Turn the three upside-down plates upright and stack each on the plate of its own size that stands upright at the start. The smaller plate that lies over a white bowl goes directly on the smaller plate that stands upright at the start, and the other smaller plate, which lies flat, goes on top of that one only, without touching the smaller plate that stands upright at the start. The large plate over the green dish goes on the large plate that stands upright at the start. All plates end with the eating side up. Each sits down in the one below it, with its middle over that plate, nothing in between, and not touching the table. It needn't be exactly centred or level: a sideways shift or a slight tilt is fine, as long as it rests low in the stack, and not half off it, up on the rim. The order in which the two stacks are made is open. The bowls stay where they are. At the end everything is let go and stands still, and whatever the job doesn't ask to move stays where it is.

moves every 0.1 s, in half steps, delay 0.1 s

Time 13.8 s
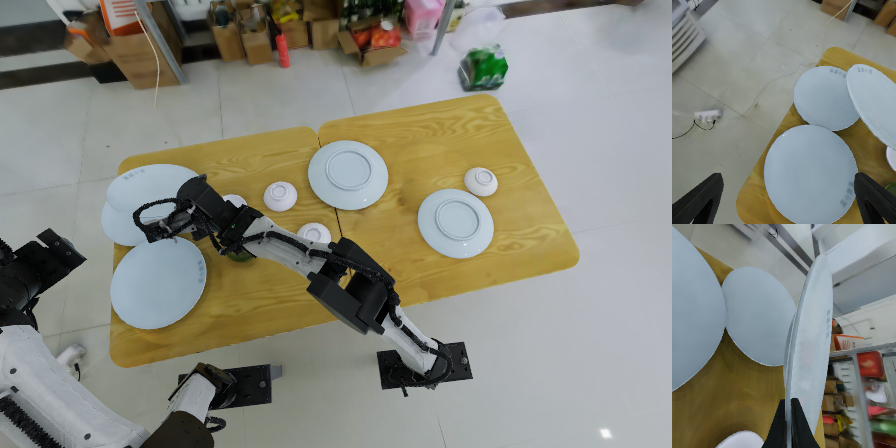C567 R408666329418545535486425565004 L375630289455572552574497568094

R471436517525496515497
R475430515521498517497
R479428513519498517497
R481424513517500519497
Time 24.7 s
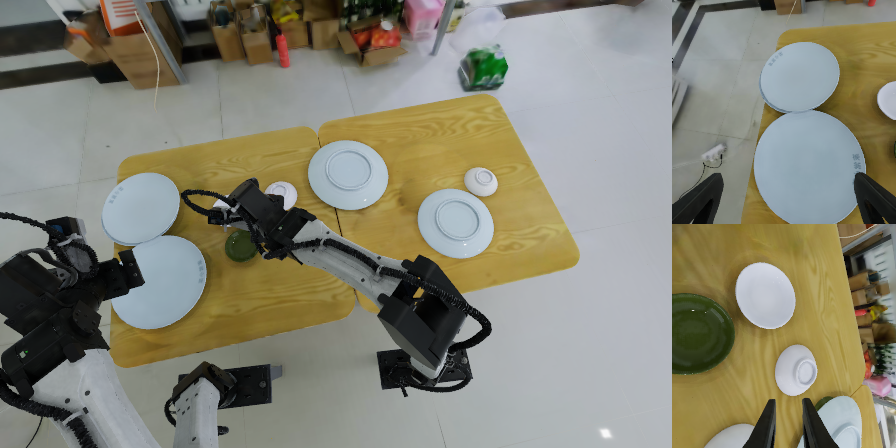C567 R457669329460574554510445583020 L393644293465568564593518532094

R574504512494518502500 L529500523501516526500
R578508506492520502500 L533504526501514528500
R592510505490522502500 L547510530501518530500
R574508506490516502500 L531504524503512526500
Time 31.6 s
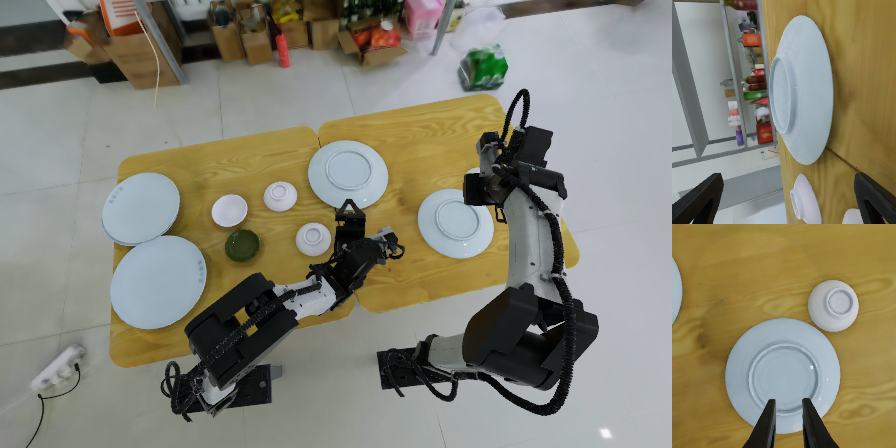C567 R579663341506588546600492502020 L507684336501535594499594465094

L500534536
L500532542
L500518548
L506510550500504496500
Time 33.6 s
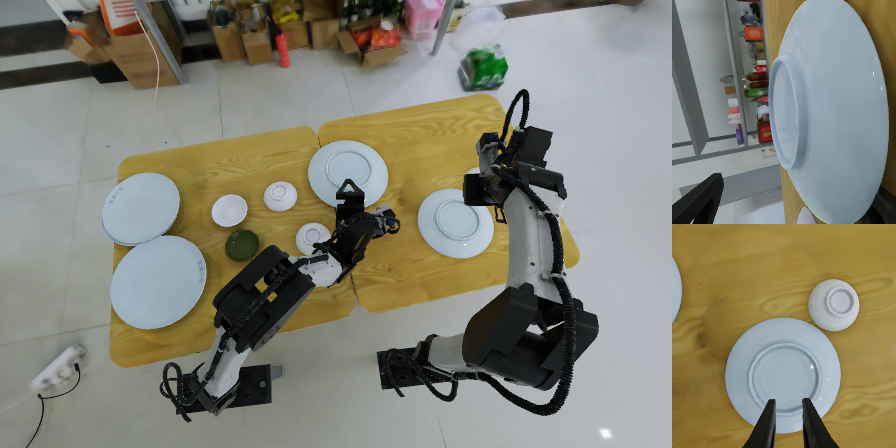C567 R579663341506589546600492502020 L507689353498532595501595468094

L502512500494506502500
L502512498494504502500
L500512496496502502500
L500512496
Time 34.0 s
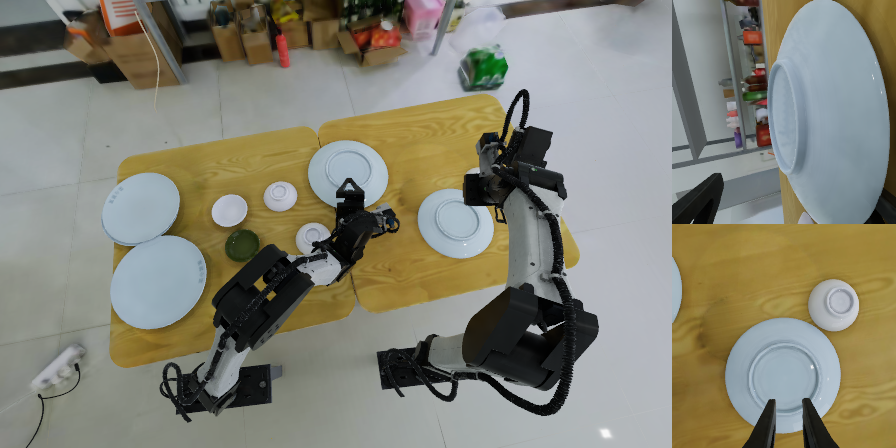C567 R579663341506589546600492502020 L507689354501533594501594467094

L500512496
L500510496
L500510496
L500510496
L500510496
L500510496
L500510496
L500510496
L500510496
L500510496
R500500502500500500540 L500480496508502502460
R500500502500500500540 L502452496520502503460
R500500502500500500540 L500420506530500499460
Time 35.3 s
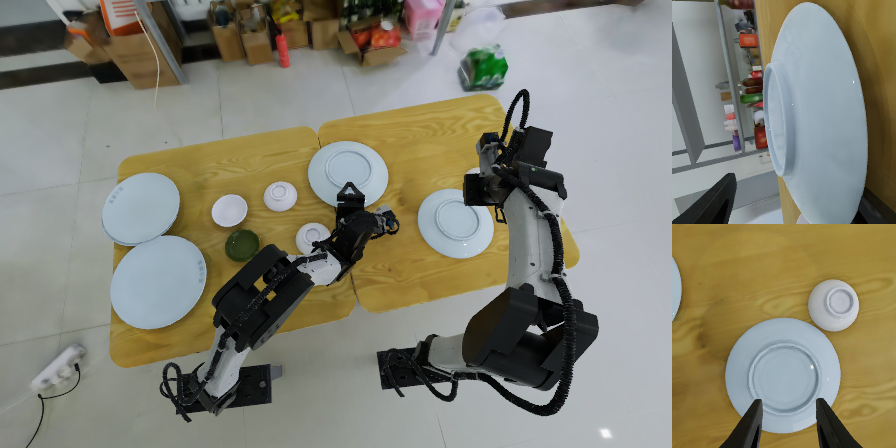C567 R579663341506588546600492502039 L508690353502536593499593464075

R500500502500500500521 L499386520540496492460
R500500502500500500511 L500370532547494484460
L504360536551494480474
L502370534547492480486
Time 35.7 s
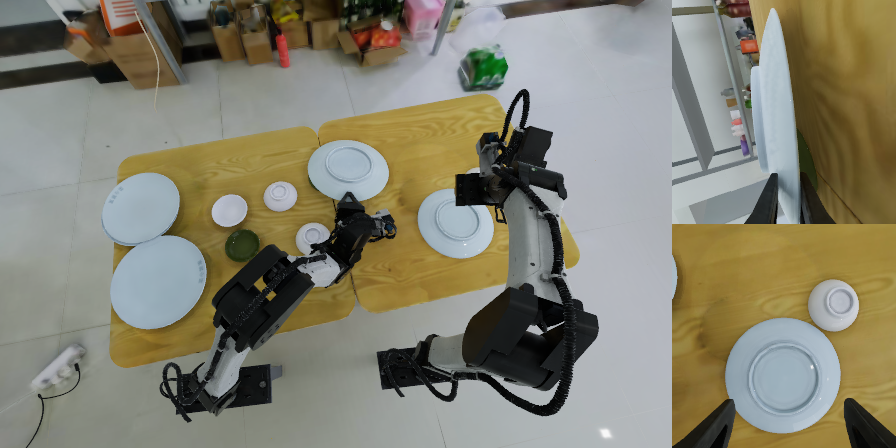C567 R579663341506588546600492502079 L508689353504532595492594468013

L494392532537492486490
L491406530531490485491
L491414528527490485492
L489412521525490487492
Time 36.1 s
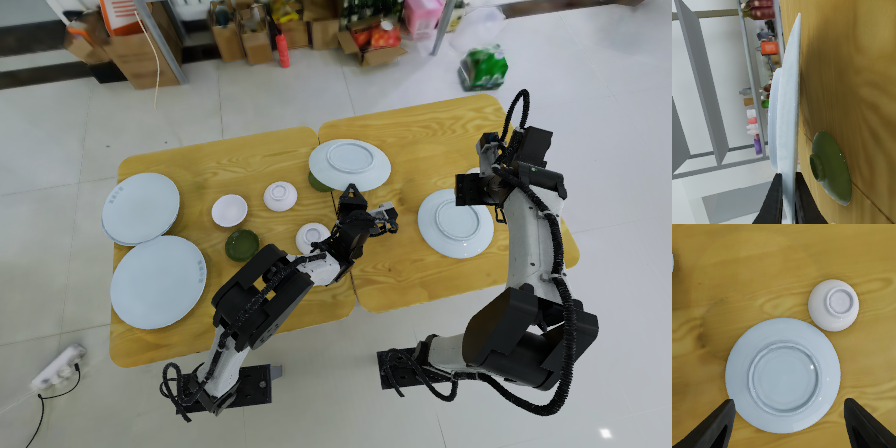C567 R579663341506588546600492502079 L509682356505524597493597476008

L487408517523490487493
L485382515519486471493
L481354513516484455493
L481356511518484457493
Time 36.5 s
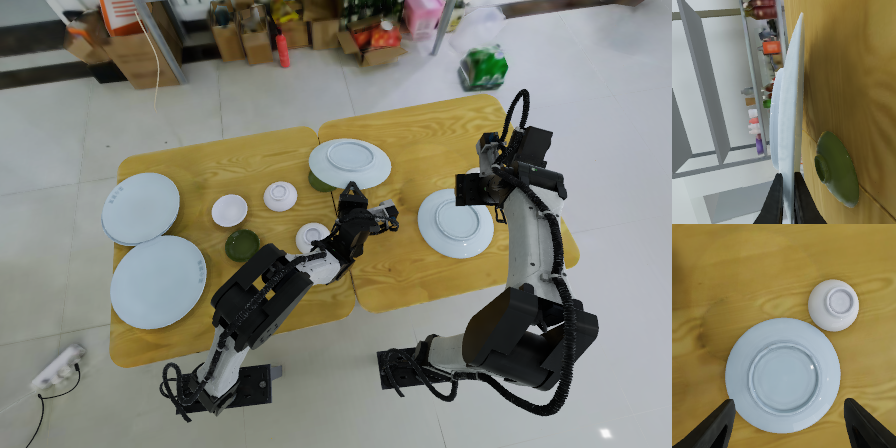C567 R579663341506588546600492502079 L509681357505524597494597476008

L484366509520486461493
L480366503518486453494
L474362495513484445500
L467346486511482434500
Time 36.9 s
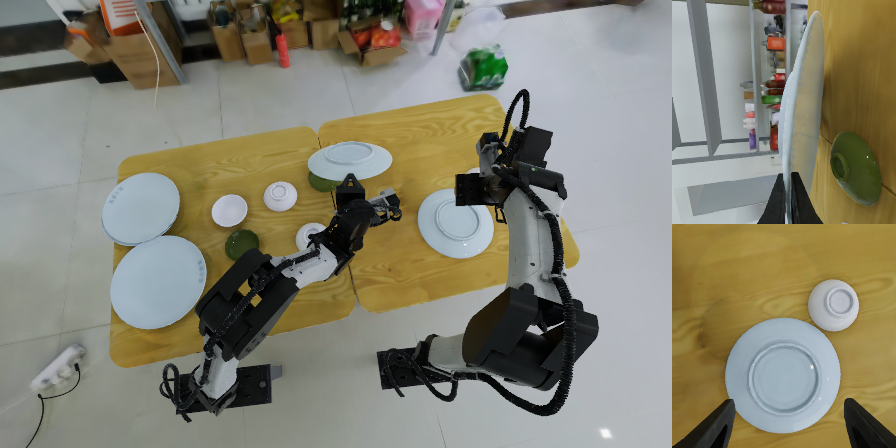C567 R579663341506588546600492502079 L508672357504524597507597476004

L470358491515484443500
L467356488515482437497
R500502500498514508500 L459356484515482431498
R500502500498514508500 L465360486519484439498
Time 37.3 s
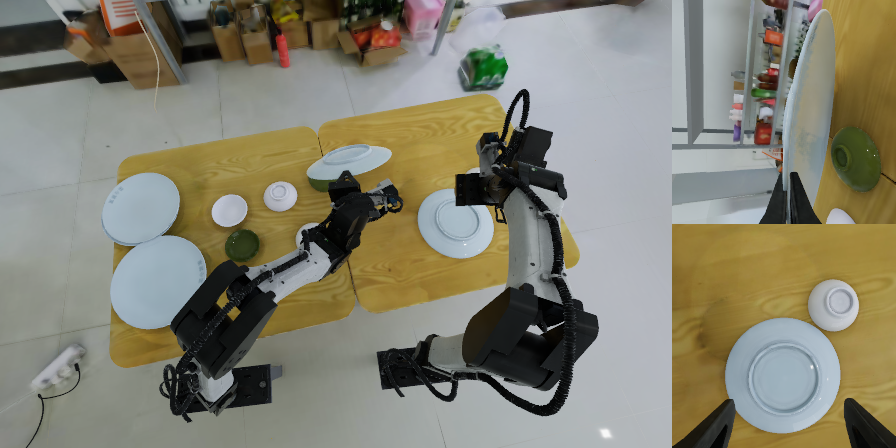C567 R579663341506588546600492502079 L505665355504529596523593471003

R498502500495526516500 L457350482521482433498
R498506498493520514500 L467360488527484443498
R494514496489530519500 L455346480527480433498
R493520490487522515500 L463352486531482441498
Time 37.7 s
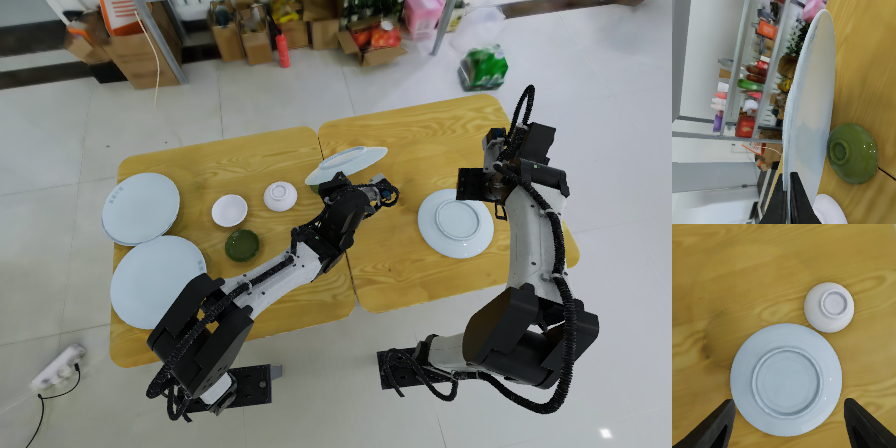C567 R579661342507588548600496493079 L501661351504535594537587466003

R493522488487518513500 L470356493535484448498
R489522485485524517500 L463344488535482440498
R489520487487520515500 L466346492537482444498
R489520487487514511500 L470348495539484448498
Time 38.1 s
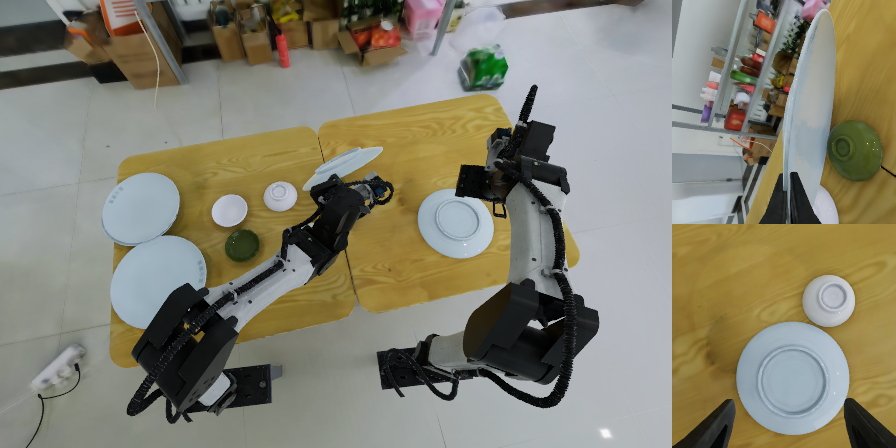C567 R580662343507589546598502483079 L498660348504539592546581464003

R489518487488506507500 L482352503540486456498
R489518487488504505500 L486354507544486458498
R491516490490502505500 L488354509544486460498
R491518490490502505500 L488354509544486460498
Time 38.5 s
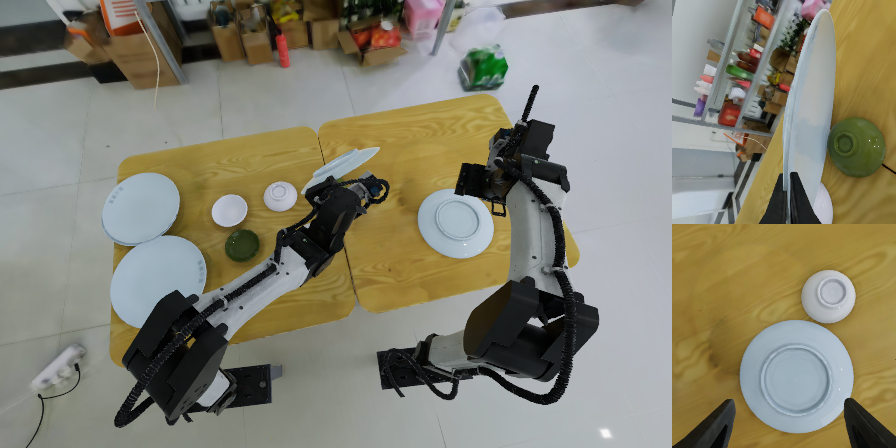C567 R579662342507589545598504479079 L497659347503540592549579464003

R493514490490500504500 L488356509544488462498
R488514493492514510500 L468348494541484450498
R486512497491528516500 L449350481535480440498
R490508500493526514500 L457378486531482447498
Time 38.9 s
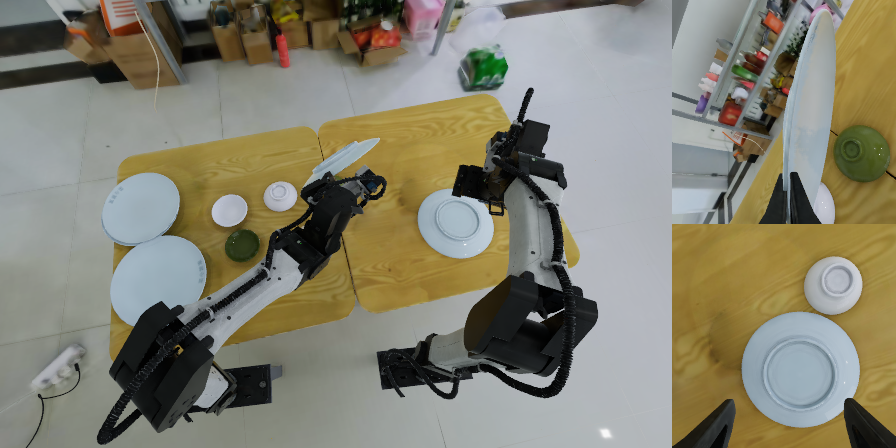C567 R578664341505591540597506475079 L495651345505535594559575469003

R490510500493532514500 L449404481523482449498
R488512497493536516500 L447432477515484449498
R490510498493532512500 L459456480510488458498
R488512499493534514500 L453452476510488454498
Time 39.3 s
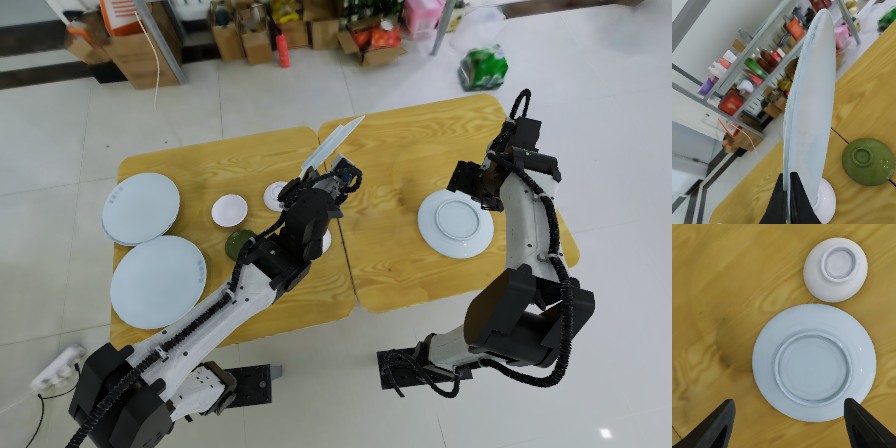C567 R576666342504593537591512461079 L486640340502530595576562479003

R488514501491538514500 L453444472513490447498
R490512500493532512500 L465444476514492453498
R488516499491536514500 L459440474515492449498
R486518497491540514500 L459442472515492445498
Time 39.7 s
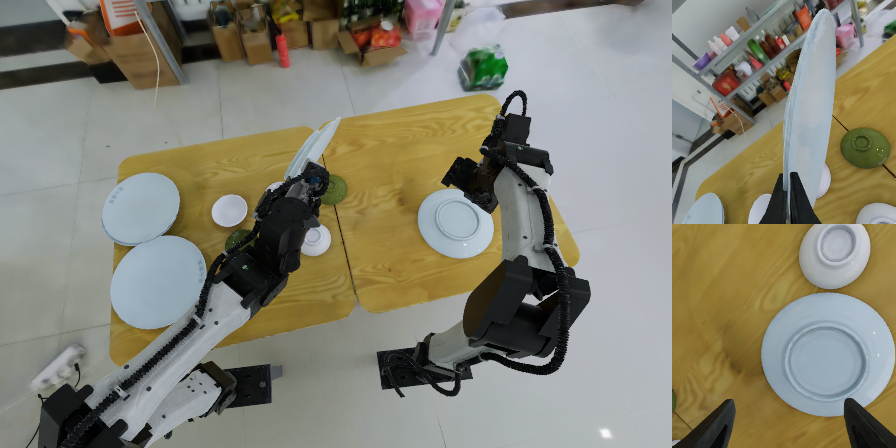C567 R573667343503594533583516447079 L476637334499532595586549484003

R488516499491534512500 L467452476512496451498
R484518499491536512500 L461456472512494451498
R484518499491538512500 L461460472513494449498
R486516497492536510500 L469464476512496455498
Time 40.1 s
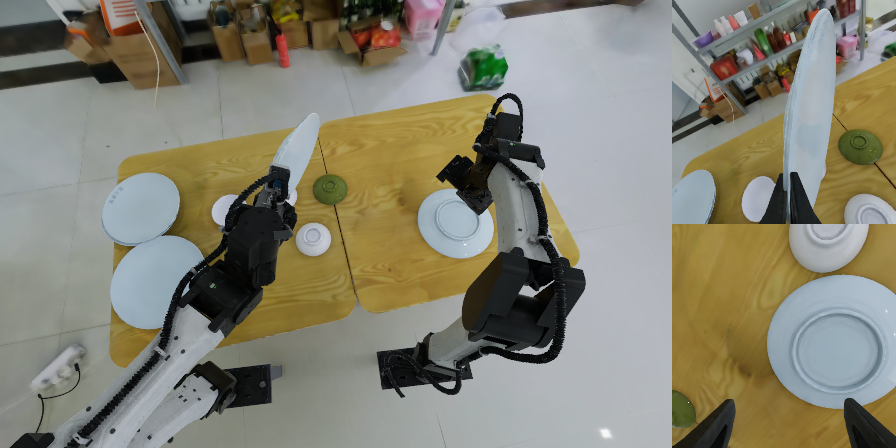C567 R571669344502596529572519433079 L467634327499533594595531490003

R486518497490538509500 L463464474512496453498
R486520497490540509500 L461462474514496451498
R488520497490536507500 L469464478514498453498
R486522495490538507500 L467466474514496453498
